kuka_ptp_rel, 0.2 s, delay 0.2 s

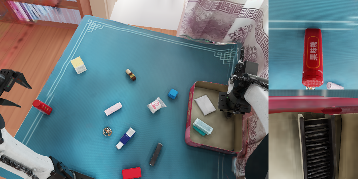R joints -1 123 88 -48 13 -6, 429 -271 20, 12 -22 -97, 7 -97 23, 33. L joints 55 113 97 -92 13 -34, 204 456 131, 2 -37 -93, 100 2 1, 67. Camera 94 18 699, 40 13 -91, 30 -95 0

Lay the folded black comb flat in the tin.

R: PTP_REL {A1 0.38, A2 -1.93, A3 3.97, A4 -6.14, A5 -1.70, A6 -1.24}
L: GRIP(68.1)
